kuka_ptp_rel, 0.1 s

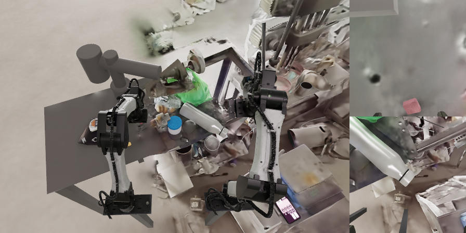R joints -13 76 99 -84 -7 -12, 272 -265 312, 49 2 -87, 1 -100 -1, 94. L joints -4 118 85 -45 -1 -3, 427 196 27, 19 0 -98, -2 -100 -1, 47. Camera -179 1 950, 56 0 -83, -3 -100 -2

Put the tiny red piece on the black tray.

L: PTP_REL {A1 0.11, A2 0.37, A3 -0.13, A4 0.28, A5 0.24, A6 0.17}
L: GRIP(47.7)
